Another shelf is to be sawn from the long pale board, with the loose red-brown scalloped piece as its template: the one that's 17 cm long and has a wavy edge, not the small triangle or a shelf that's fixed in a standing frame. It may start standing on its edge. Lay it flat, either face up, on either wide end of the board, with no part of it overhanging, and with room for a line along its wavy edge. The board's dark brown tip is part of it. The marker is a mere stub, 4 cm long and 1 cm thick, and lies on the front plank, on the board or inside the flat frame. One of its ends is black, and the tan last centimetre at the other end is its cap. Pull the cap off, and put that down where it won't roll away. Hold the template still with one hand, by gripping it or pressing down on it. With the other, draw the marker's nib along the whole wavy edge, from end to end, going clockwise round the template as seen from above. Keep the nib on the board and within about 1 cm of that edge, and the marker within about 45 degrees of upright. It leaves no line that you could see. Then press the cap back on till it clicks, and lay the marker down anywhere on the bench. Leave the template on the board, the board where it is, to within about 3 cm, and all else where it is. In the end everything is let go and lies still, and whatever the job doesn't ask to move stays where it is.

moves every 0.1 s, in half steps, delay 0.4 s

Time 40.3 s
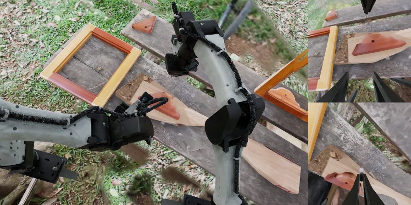C565 R545654349497600508599502514008 L517657310536560571583513446051

R386500450500472498492 L556450556517488474500
R387500448500472498492 L547466558514490481500
R401502447500476498492 L535486540512494487500
R414502448500478498492 L529498523510498490500
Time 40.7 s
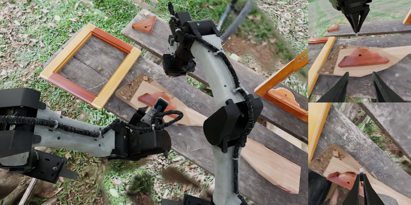C565 R538654347497600508598502520008 L530654313540546580588506453051

R422502451500480498492 L526500509510500490500
R426504450500482498492 L526502505508498488500
R440506455498484498492 L520498506508498490500
R453508459498488498492 L515496505507498493500
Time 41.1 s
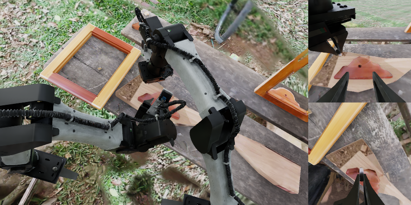C565 R518654337495600507593502537008 L533655320538542582590504456051

R478514474496494499492 L513490503507498493500
R498522482 L511490504507498493500
R514526489493504497492 L511492504507498494500
R519522494494506499492 L511492504507498494500
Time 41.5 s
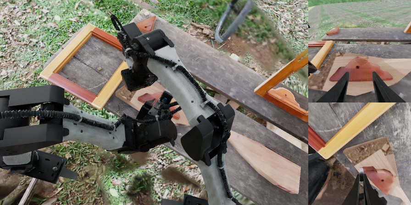C565 R508654330495600506589502546008 L534656320539541582590503456051

R516506499498506502492 L509494504507498494500
R518508496498506502492 L505494503505498497500
R518502498498506502492 L503490504504496497500
R516492501501506504492 L500492502
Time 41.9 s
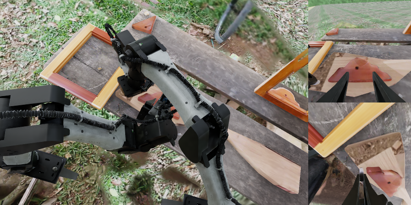C565 R509660328498600502588501547008 L535656320540540583590502456051

R511484502503506505492 L500496502
R510484500503504504492
R510484500503504504492
R510484500 L504498499
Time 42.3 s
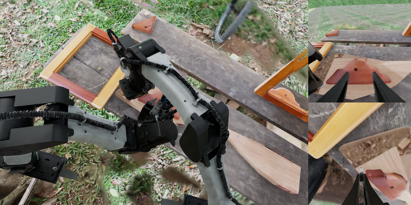C565 R510663328499600499589502545008 L535655321540538584590502457051

R510484500 L504496499
R510484500
R510484500
R506484501 L498504498
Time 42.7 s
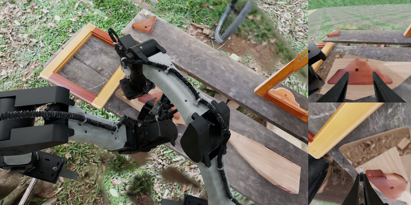C565 R510663328498600499589502545008 L535655321539537584590502457051

R502484500 L498504498
R498486500
R498488498
R498492498
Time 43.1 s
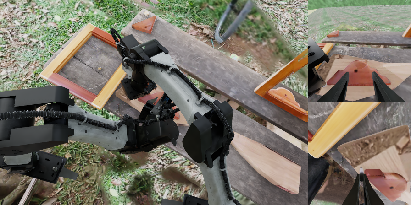C565 R512663328497600499590503544008 L536654321539537584590502457051

hold
hold
hold
L500508500502502498500
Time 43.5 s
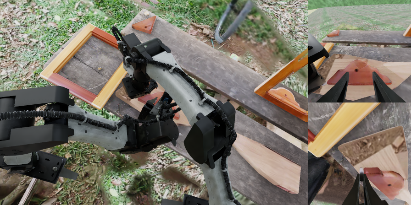C565 R512661328496600500590503544008 L535655321539538584590502457051

L502516498
L502530498503502495500
L501542496505504495500
L497542496503502495500
L497532496
L495526495502504502500
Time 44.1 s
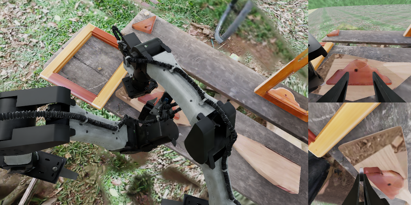C565 R512661328496600500590503544008 L536656321539537584591501458051

L490528492501506506500
R499504504502500502492 L479548488497508517500
R498508509505500503492 L472568483493510528500
R499514506 L461590479489512537500
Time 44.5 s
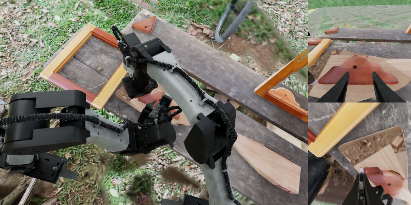C565 R512661328496600500590503544008 L536662321540536584591500457051

R501518504 L452610475487514546500
R504516507 L452610475487514546500
R502512512 L452606475487514544500
R510510518 L452606475487512544500
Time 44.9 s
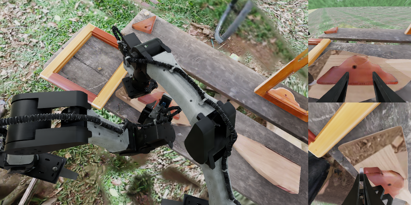C565 R512662328496600500590503544009 L536662321540536584590500457051

R515510525 L452606475487512544500
R526510525502500502492 L452606475487512544500
R531510522 L452606475487514544500
R540510524500498500492 L452606477487514544500
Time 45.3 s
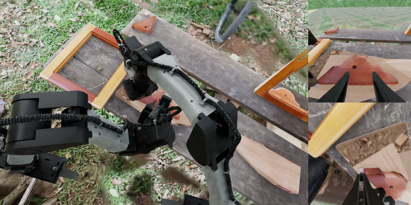C565 R512663327496600501590503544009 L536662321540536584590500457051

R546510527 L452606475487514544500
R554510532 L452606475487512544500
R560510535505500493492 L452606475487512544500
R566512531504500491492 L452606475487512544500
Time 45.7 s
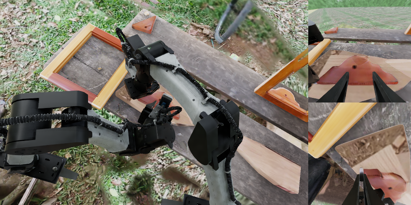C565 R513663328493600500590507543009 L536662321540536585590500457051

R564512524502498489492 L452604477487512544500
R551510508500496492492 L452604477487512544500
R542510495498494492492 L452604477487512546500
R545510491498494492492 L452604477487512546500
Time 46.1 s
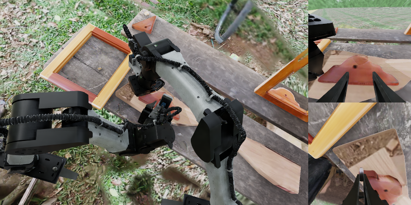C565 R519663333491600501591508542009 L536662321540535585590500457051

R551510491496496493492 L452604477487512546500
R558510494494496491492 L450604478485512544500
R557512499492496491492 L450604478485512544500
R549512498494496493492 L450604478485512544500
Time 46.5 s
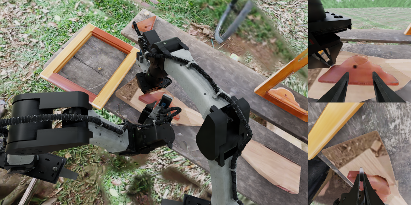C565 R521663335490599503590508543009 L536662321540535585590500457051

R541510500495494495492 L452604477485512544500
R537510501496494499492 L452604477485512544500
R539510500496494499492 L450604478485512546500
R540510496494494501492 L452604477485512546500
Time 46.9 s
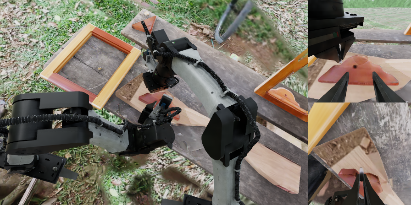C565 R528663336491600502591507542009 L536662321540535585590500457051

R540510494493494504492 L450604478485512546500
R540510494495494503492 L450604478485512546500
R538510494495496505492 L450604478485512546500
R537510490497494505492 L450604478485512546500
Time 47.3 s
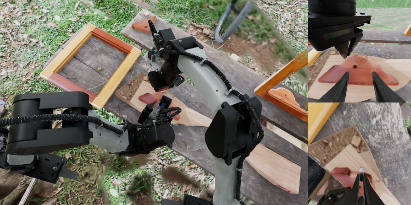C565 R533663337491600501590508542009 L536662321540535585590500457051

R533510491499494504492 L450604478485512546500
R530510486499494506492 L450604478485512546500
R526510487499494506492 L450604478485512546500
R521510483500494508492 L450604478485512546500
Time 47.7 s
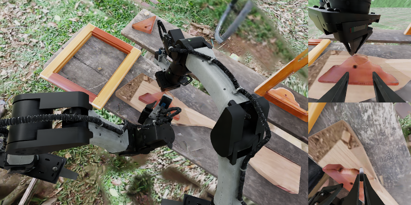C565 R538663337489599500590510541009 L536662321540535585590500457051

R519510482500494510492 L450604478485512546500
R518510480500494510492 L450604478485512546500
R518510480500494510492 L450604478485512546500
R516510480500496510492 L452604477485512546500
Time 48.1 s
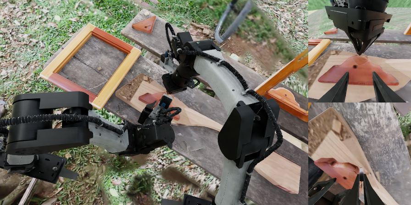C565 R544663334488599499590512541009 L536662321540535585590500457051

R514508479500496510492 L450604478485512546500
R507508476498494513492 L450604478485512546500
R503508473498494513492 L450604478485512546500
R499508474498494513492 L452604477485512546500
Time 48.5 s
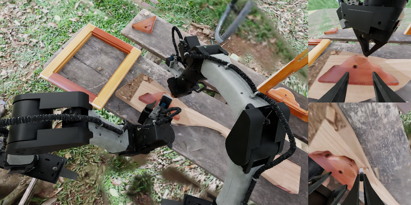C565 R547663331486599498590514541009 L536662321540535585590500457051

R498508472498494513492 L450604478485512546500
R505508474500496512492 L450604478485512546500
R512508477500496512492 L450604478485512546500
R514508477500496510492 L450604478485512546500
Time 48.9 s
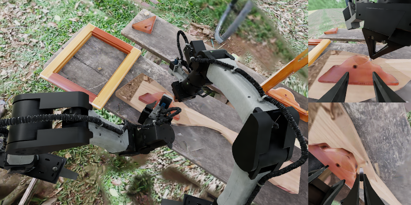C565 R550663326483599496590517541009 L536662321540535585590500457051

R514510481502494508492 L450604478485512546500
R506508478502494508492 L452604477485512546500
R499508474502494508492 L450604478485512546500
R498508472502494508492 L450604478485512546500
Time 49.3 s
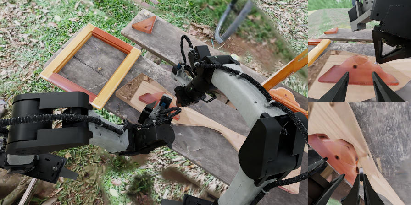C565 R552663322481598496589519541009 L536662321540535585590500457051

R498508472502496508492 L450604478485512546500
R503508477502496508492 L450604478485512546500
R510508480502496510492 L450604478485512546500
R510508480502496510492 L450604478485512546500
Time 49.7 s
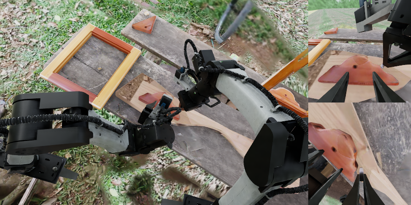C565 R554663318481598495589519541009 L536662321540535585590500457051

R508508478502496510492 L450604478485512546500
R501508475502494508492 L450604478485512546500
R496508472502494508492 L450604478485512546500
R488508472502494508492 L450604478485512546500
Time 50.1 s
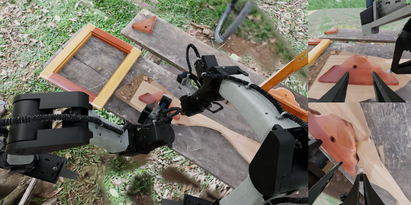C565 R556663314480598495589520541009 L536662321540535585590500457051

R482508471502492508492 L450604478485512546500
R482502481502492508492 L450604478485512546500
R486496491502494508492 L450604478485512546500
R485488495502494508492 L462582483489510535500
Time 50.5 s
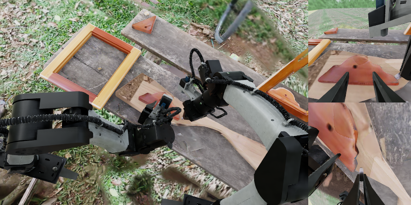C565 R557663309480598495589521541009 L536662321540535585590500457051

R487480495502494508492 L473558487493508524500
R490468500500494508492 L482536491495504515500
R495456505499494506492 L491514496499502506500
R498448513499494506492 L493502497500502502500
